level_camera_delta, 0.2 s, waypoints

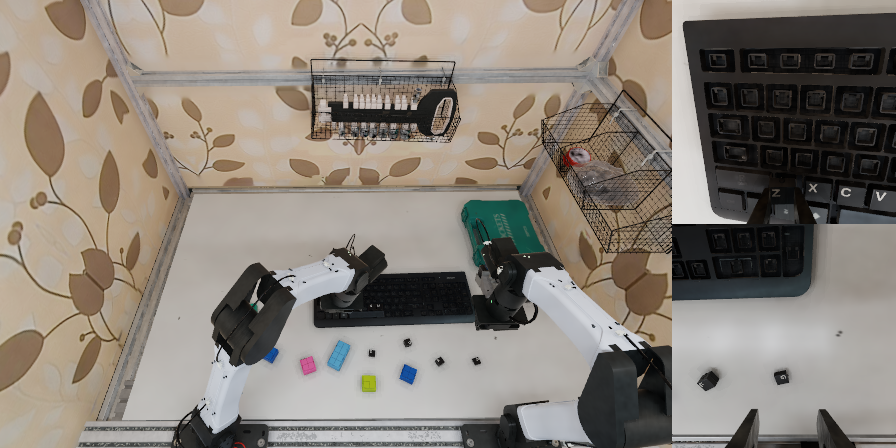R 336 801 343, 0 100 -1, 100 0 -1, 36. L -10 870 431, -17 96 20, 98 17 5, 14. Camera 905, -1 78 63, 100 1 0

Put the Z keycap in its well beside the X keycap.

R500500500500500500501 L502502500499501499494
